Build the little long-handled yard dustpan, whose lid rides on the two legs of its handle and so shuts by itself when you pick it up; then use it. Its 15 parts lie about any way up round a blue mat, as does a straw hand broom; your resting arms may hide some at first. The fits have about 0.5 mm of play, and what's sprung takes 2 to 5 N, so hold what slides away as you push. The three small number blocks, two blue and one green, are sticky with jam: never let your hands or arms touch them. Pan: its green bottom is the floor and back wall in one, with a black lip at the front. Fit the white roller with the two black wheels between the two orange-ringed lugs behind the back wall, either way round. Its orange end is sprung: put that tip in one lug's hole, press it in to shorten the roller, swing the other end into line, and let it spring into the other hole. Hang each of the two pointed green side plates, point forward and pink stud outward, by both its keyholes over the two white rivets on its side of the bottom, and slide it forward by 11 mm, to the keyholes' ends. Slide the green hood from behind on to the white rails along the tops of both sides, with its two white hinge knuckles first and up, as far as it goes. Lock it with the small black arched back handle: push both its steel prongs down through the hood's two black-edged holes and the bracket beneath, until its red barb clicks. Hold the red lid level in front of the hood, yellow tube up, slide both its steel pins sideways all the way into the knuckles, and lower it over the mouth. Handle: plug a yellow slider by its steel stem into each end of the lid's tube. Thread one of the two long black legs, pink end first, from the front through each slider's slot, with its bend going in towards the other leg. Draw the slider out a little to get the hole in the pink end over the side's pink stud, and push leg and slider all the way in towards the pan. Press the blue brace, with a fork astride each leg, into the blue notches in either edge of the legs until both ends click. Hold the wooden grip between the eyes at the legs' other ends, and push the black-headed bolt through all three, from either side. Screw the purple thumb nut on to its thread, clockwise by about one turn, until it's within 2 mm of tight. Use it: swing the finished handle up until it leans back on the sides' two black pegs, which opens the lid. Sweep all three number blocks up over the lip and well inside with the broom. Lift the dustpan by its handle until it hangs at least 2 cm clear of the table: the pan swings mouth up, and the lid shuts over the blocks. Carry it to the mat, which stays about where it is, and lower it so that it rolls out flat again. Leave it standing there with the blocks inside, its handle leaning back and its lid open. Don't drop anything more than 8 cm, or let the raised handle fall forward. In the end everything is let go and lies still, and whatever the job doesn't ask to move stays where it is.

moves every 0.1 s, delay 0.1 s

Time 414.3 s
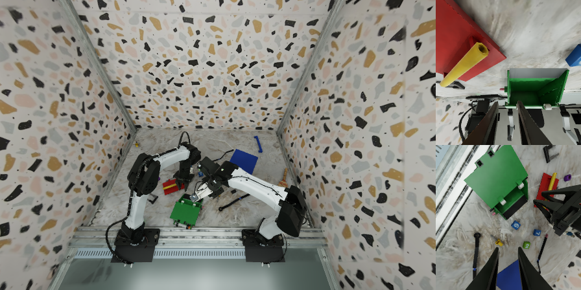C550 R497684322470595506449478583030 L455707333490588454598501480031

R516494523495525510500
R517494523495525510500
R518494522496525509500
R519495522496525509500
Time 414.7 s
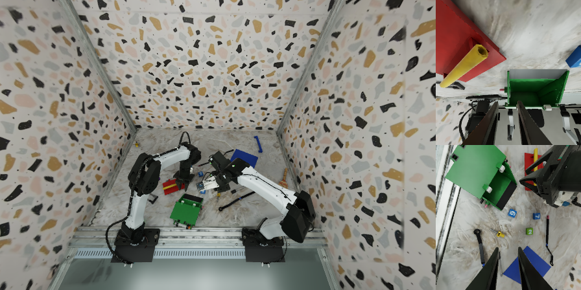C550 R503682328467594512474479594030 L455707333490588454598501480031

R520495521497525508500
R521495521497525508500
R522495521497525508500
R524496521497526508500
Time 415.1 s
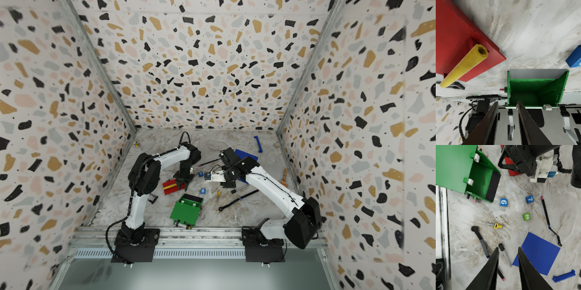C550 R511680333466592518500481598030 L455707333490588454598501480031

R525497519497526507500
R526497517497526507500
R527497515498525507500
R529498514498526506500
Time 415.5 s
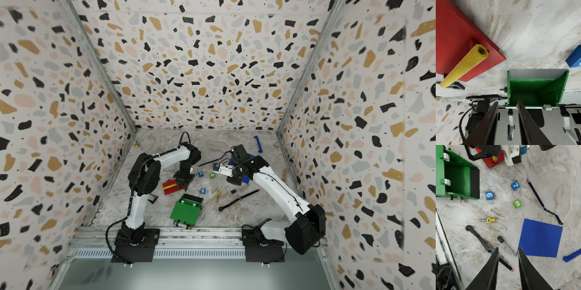C550 R519678339468591525528483595030 L455707333490588454598501480031

R530498513498526506500
R530498513498526506500
R531499512498526505500
R532499511498526505500
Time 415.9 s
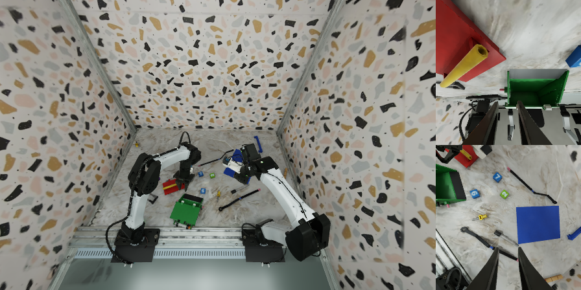C550 R527676342471590532553487584030 L455707333490588454598501480031

R532500509498526505500
R533500508499526505500
R522501506499519503500
R520501506500517503500
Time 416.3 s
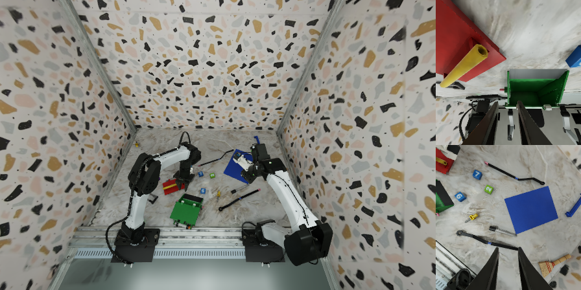C550 R536674344476590537573492568030 L455707333490588454598501480031

R519501506500516503500
R520500506500516503500
R516500506501513502500
R512501506501511502500
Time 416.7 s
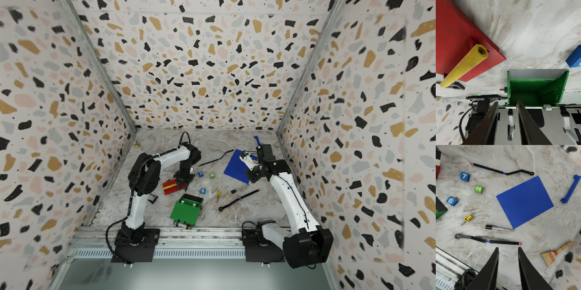C550 R541674345479590539582494557030 L455707333490588454598501480031

R511501506501510502500
R513501505501510502500
R513501505501509502500
R512501505501509502500
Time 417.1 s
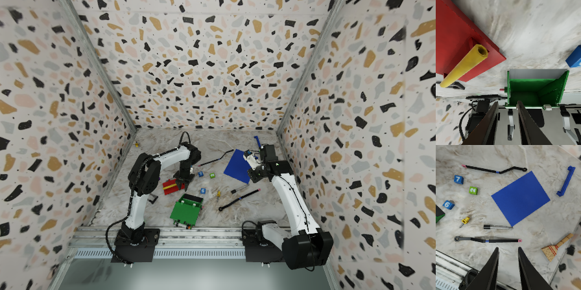C550 R544673345482590540587496549030 L455707333490588454598501480031

R511502505501509501500
R509502506501507501500
R507502506502505501500
R505502506502504501500
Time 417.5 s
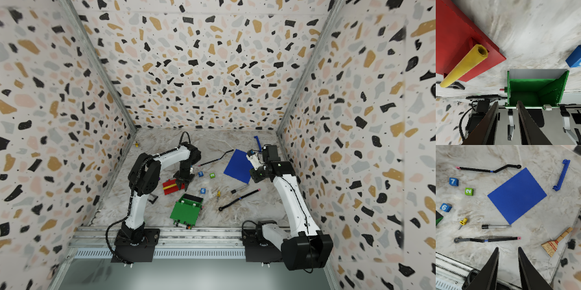C550 R547673345484590541591497542030 L455707333490588454598501480031

R503502506502503500500
R503501507502502500500
R503501507
R503501507
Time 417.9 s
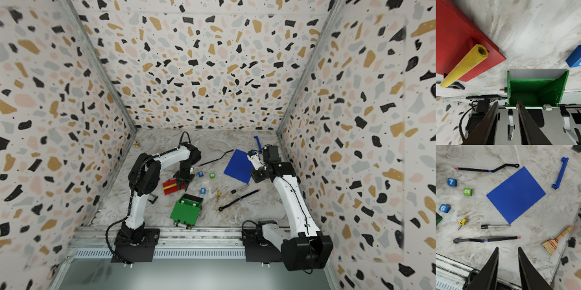C550 R547673345484590541591497541030 L455707333490588454598501480031

R502501507
R502501508
R502501507
R502501507
R502501507
R502501507
R502501507
R501501507
R511499505502508502500
R521498502501516503500
R528498498501522504500
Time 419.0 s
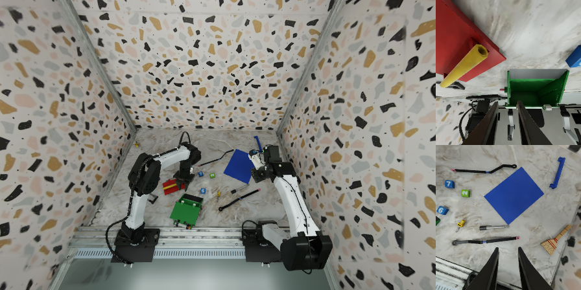C550 R549673346486589543593497536030 L455707333490588454598501480031

R528496495501524505500
R525496494501522504500
R522496494501520504500
R517499493500516504500
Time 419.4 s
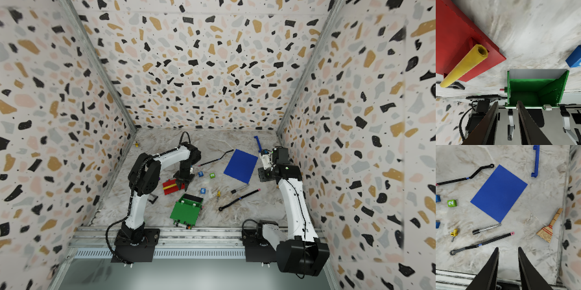C550 R558672347493588547599501513030 L455707333490588454598501480031

R514499493500513503500
R507500494499508502500
R502500496499504501500
R500501496
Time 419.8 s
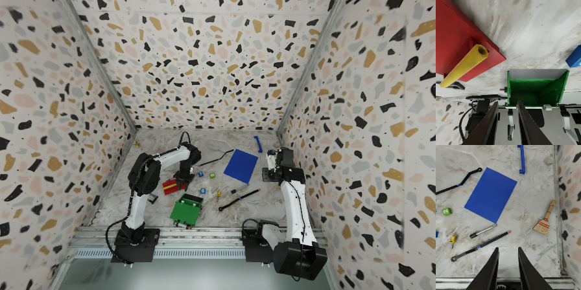C550 R562671346497588548600503500030 L455707333490588454598501480031

R500501497
R499501497
R499501497
R499501497
R499501497
R499501497 L496499499502497502540
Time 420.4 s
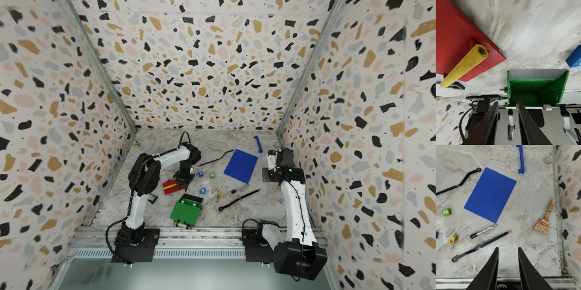C550 R563671346498588548600503499030 L455707333490588454598501480031

R500501497 L492498498505493505540
R500500498 L488497497508490508527
L485495496511488509507
L485492498514486509500
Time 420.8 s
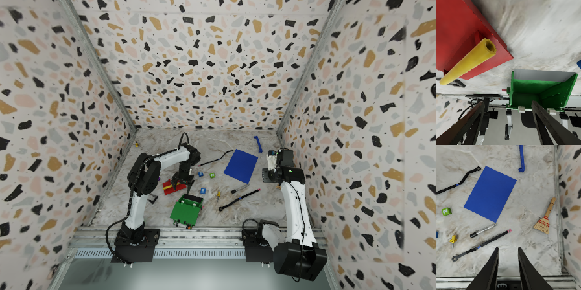C550 R563672346498588548600503499030 L452708332487588455598507484075

L484491500516484509500
L483494500517482509500
L482496500518481510500
L481497500519479510500
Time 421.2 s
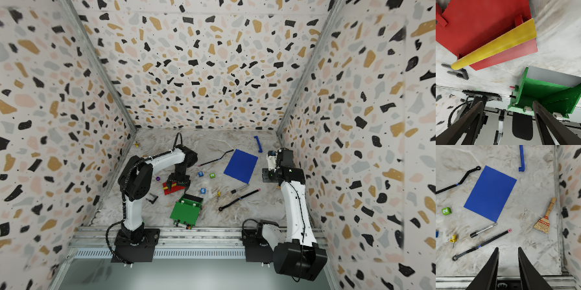C550 R563672345498588547600503499030 L447706330484592463599517498077

L481497502520478510500
L480498502520478509500
L480498502521478509500
L480500502521477508500
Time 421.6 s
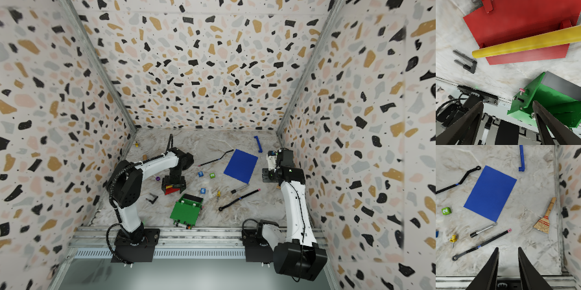C550 R562672345498588547600503499030 L442705328480594472596525516077

L480500502521477508500
L480501502521476507500
L480501503521476506500
L480502503521476506500
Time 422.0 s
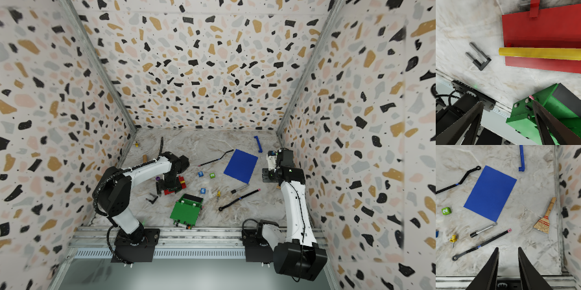C550 R562672345498588547600503499030 L436705326477596483588528538077

L480502503521476505500
L480503503522476505500
L480504502522476504500
L480504503522476503500
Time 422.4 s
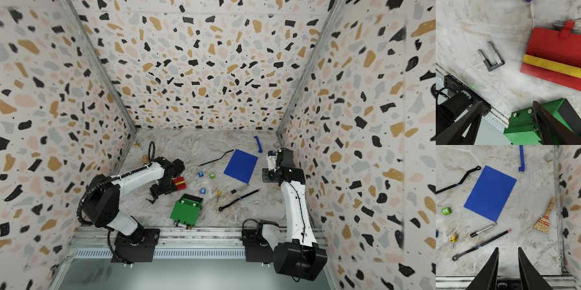C550 R562672345498588547600503499030 L430706324473596495575525562077

L481504503522477503500
L482504504521477502500
L484504505520479502500
L486504506518482501500
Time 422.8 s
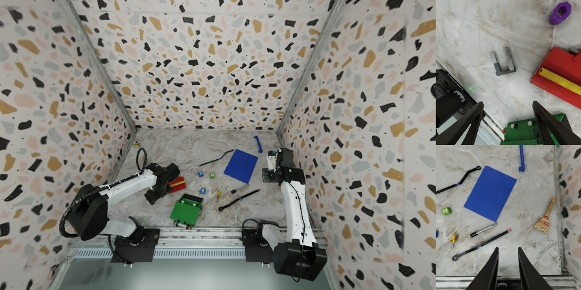C550 R562672345498588547600503499030 L426707323470595503562517577077

L488504506516485501500
L489504506515486501500
L490504505514487500500
L490503505513488500500
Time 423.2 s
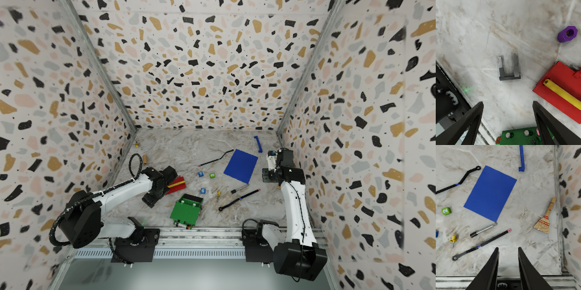C550 R563672345498588547600503499030 L422709322468594510549507587077

L491503505513488500500
L493502506511491500500
L495502506509494500500
L497501506507496500500
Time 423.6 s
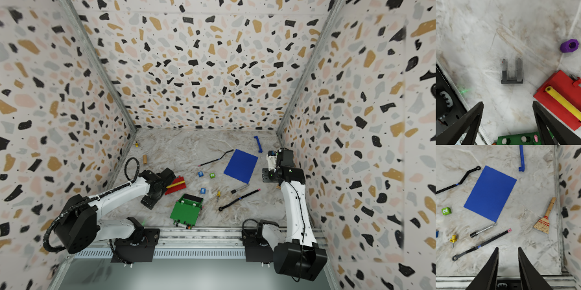C550 R563672345498588547600503499030 L420710322467593514542501591077

L497501506506497500500
L497501505505497500500
L497501505505498500500
L497501505505498500500
L497501505505498500500
L497501505505498500500
L497501505505498500500
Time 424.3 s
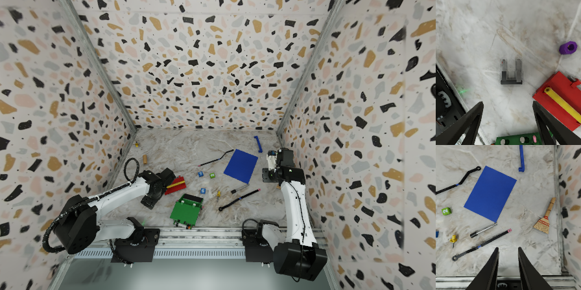C550 R563672345498588547600503499030 L420710322467593515541500591077

L498501504505498500500
L499500503503498500500
L500500502
hold
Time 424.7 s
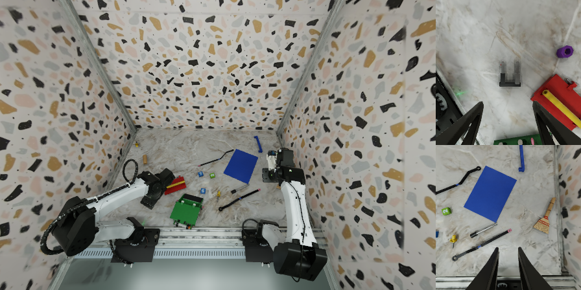C550 R563672345498588547600503499030 L420710323466593517539497592077

hold
L499506502
L498511503
L497516503
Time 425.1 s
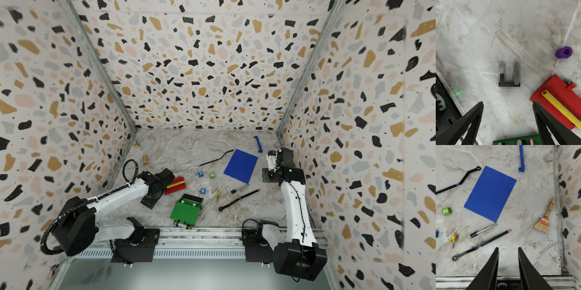C550 R563672345498588547600503499030 L420710324467593518539496592077

L497518504
L497518506
L497516506
L498514506500503500500
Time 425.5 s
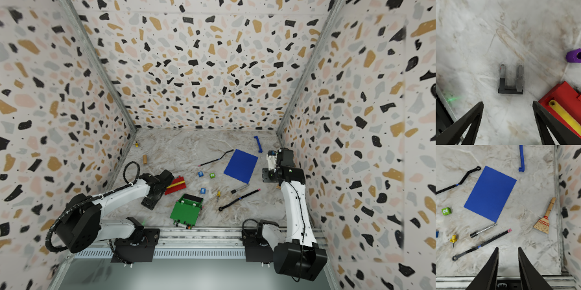C550 R563672345498588547600503499030 L418716324466592517536497593077

L499509505500504500500
L500508504500504500500
L499509503500503500500
L498510502
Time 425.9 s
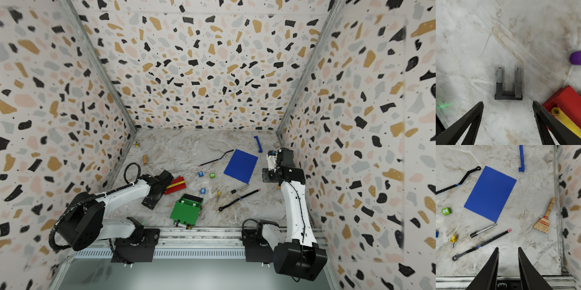C550 R563672345498588547600503499030 L418718325466593517537496593077

L497511502
L498509503
L499506503500503500500
L500504502500503500500
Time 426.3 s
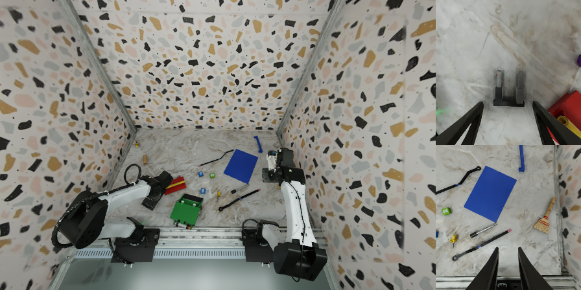C550 R563672345498588547600503499030 L417721326466593517537496593077

L500503501
hold
hold
hold
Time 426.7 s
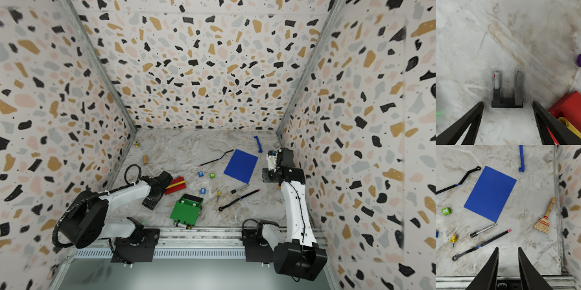C550 R563672345498588547600503499030 L417722326467593518537495593077

L501497498498503501500
L503493497498503501500
L502496497498503501500
L501498500
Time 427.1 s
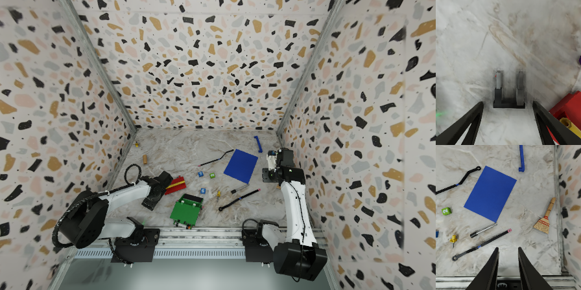C550 R563672345498588547600503499030 L416722325466593517538497592077

L502500503
L501502503
L502502503
L501502502
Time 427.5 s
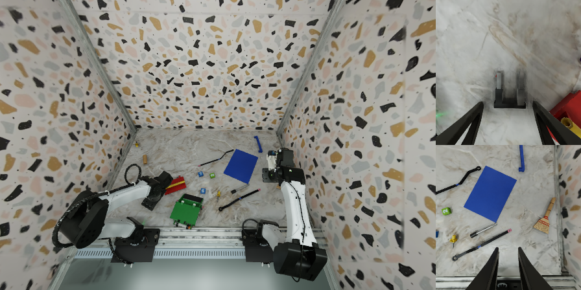C550 R563672345498588547600503499030 L416722325466593517539497592077

L501502500
hold
hold
hold
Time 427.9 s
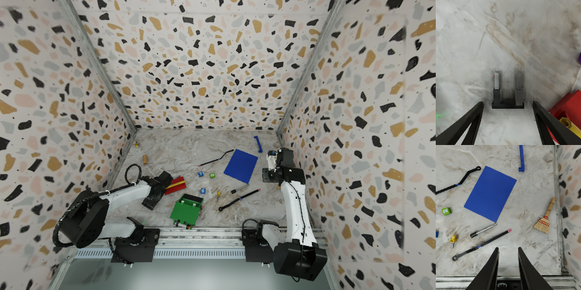C550 R563672345498588547600503499030 L417722326467593518540496592077

L500501499500501500460
L500501500500501500460
L500500500500501500460
L501500500500500500460
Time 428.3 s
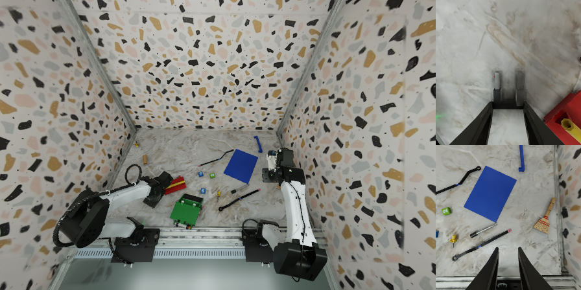C550 R563672345498588547600503499030 L416722326467593518540497592047

L501500500500500500460
L501500500500500500460
L501492500
L501485500
L501477500
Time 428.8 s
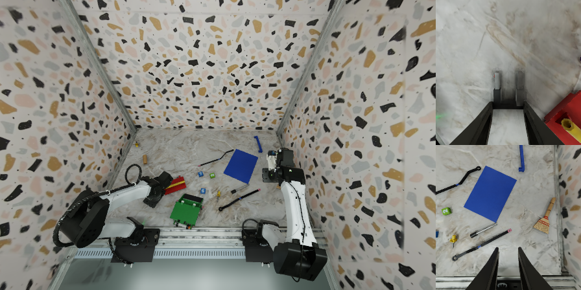C550 R563672345498588547600503499030 L416722326466593518540497592047

L502471503
L505474505501505500490
L506481504500510502490
L508486504500515504490
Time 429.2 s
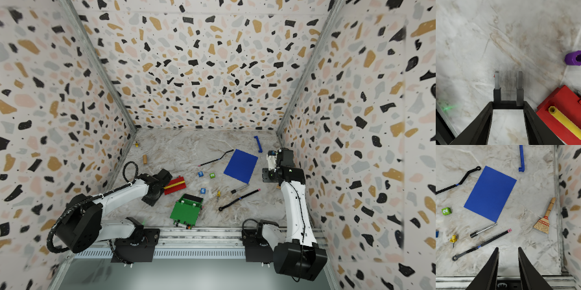C550 R563672345498588547600503499030 L416717326467593518540496591047

L510486506500518504490
L512484509502519504490
L513483511502520504490
L515482511502522505490
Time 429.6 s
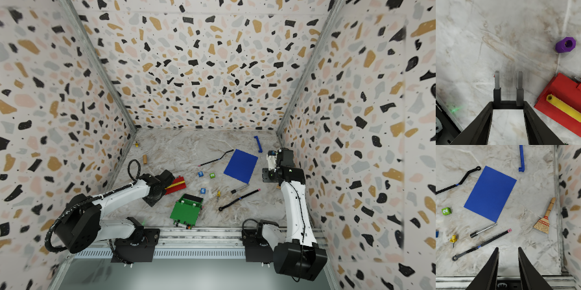C550 R563672345498588547600503499030 L418715326466592521554501584047

L515481511502523505490
L516480511503524506490
L517480510503525507490
L518479509503526507490
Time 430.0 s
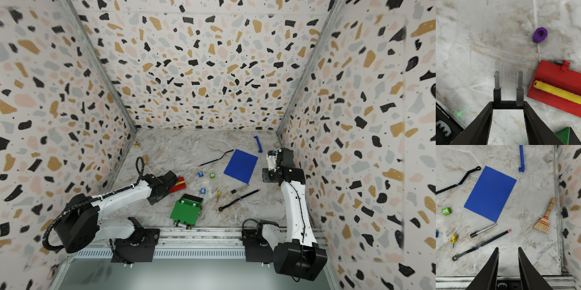C550 R563672345498588547600503499030 L422712328467590530573505568047

L518478510503526507490
L518478509503526507490
L519478509503526508490
L519478508503526508490
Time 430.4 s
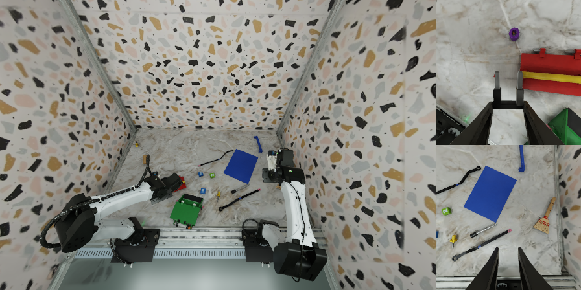C550 R563672345498588547600503499030 L425708330469587537586510549047

L520477507504526508490
L520477506504526508490
L520476506504526508490
L520476506504525508490
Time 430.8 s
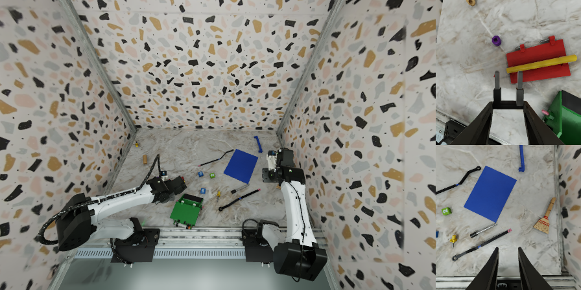C550 R563672345498588547600503499030 L431704331473585546596519521047

L521475505505525509490
L522475504505525509490
L522476503505525509490
L521476502505525509490
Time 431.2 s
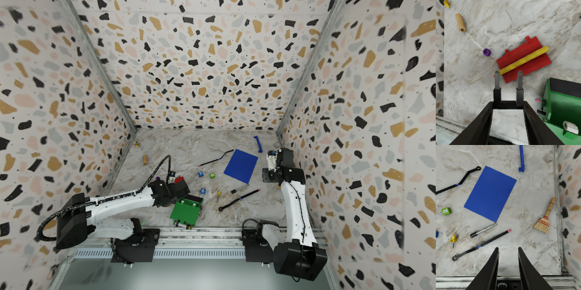C550 R563672345498588547600503499030 L436699332478582553596529496047

L520477501505525509490
L521476500506525509490
L521475500506524509490
L522474499506524509490
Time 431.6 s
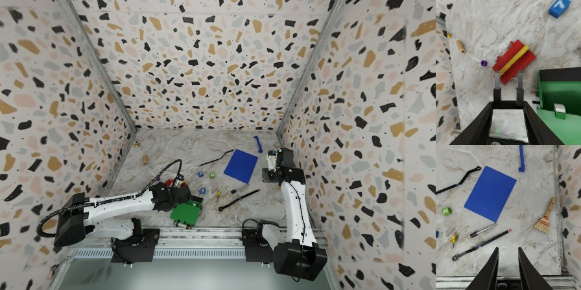C550 R563672345498588547600503499030 L441696332482579558589538475047

L522474499506524509490
L521476498506523510490
L520477497506523511490
L519478496507523511490
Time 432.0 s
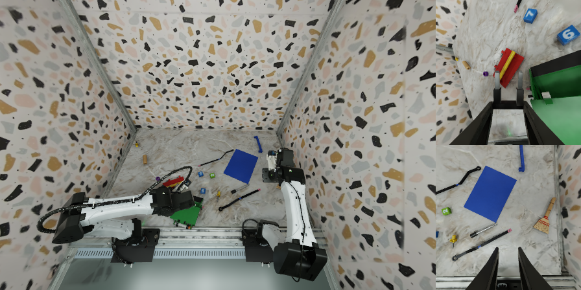C550 R563672345498588547600503499030 L446692331489576564575548455047

L519479495507523511490
L519480494507523512490
L519479494507522512490
L519480494507522512490
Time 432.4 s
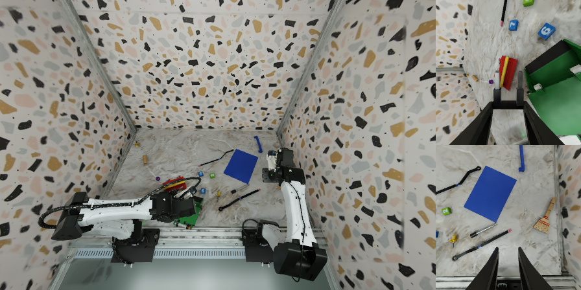C550 R563672345498588547600503499030 L452688329496573569552560439047

L518481493507521513490
L517482492507521513490
L517483492507521513490
L516484491507521513490
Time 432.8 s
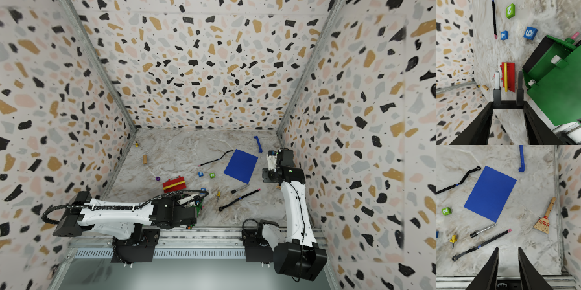C550 R563672345498588547600503499030 L456685326500570571530568433047

L515485491507520513490
L512486495506514509490
L511487496506512508490
L511486496506511507490
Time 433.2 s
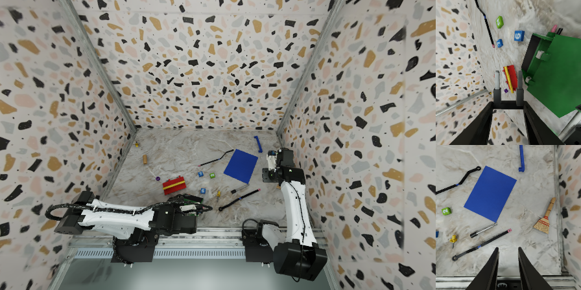C550 R563672345498588547600503499030 L460684323504567574503574433047

L512487494506513507490
L511487496505509503490
L510488496505509504490
L509489495505510506490
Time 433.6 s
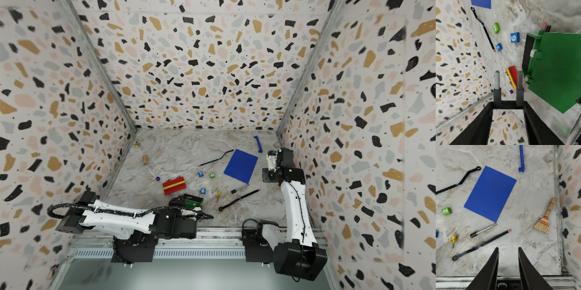C550 R563672345498588547600503499030 L462683321506566575489575435047

L510490493506512508490
L509490495505508505490
L507490498504505501490
L506490500503502498490
